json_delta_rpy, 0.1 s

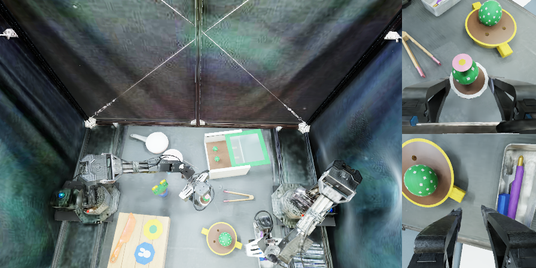R -175 -243 116, 21 23 -95, 15 -97 -20, 23. L 4 -42 93, -49 -50 -71, -73 69 1, 53. Camera -210 -10 1220, 43 -1 -90, 2 -100 2

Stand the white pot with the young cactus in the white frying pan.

{"right": {"position": {"x": 1.9, "y": 12.0, "z": 6.0}, "rotation": {"roll": 2.1, "pitch": 1.4, "yaw": 1.2}, "grip": 0.41}, "left": {"position": {"x": 7.8, "y": 2.6, "z": 6.2}, "rotation": {"roll": 0.1, "pitch": 0.0, "yaw": 0.4}, "grip": 0.66}}
